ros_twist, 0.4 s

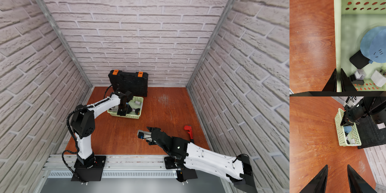R 163 -81 167, 60 54 -58, 78 -25 57, 43. L 331 119 85, 3 12 -99, 99 -12 2, 9. Camera -48 -61 800, 63 0 -78, 0 -100 1

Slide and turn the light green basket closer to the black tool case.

right_twist: {linear: {x: 0.000, y: 0.000, z: 0.000}, angular: {x: 0.00, y: 0.00, z: 0.00}}
right_gripper: {position: 0.043}
left_twist: {linear: {x: 0.001, y: 0.001, z: 0.001}, angular: {x: 0.01, y: 0.00, z: 0.00}}
left_gripper: {position: 0.000}
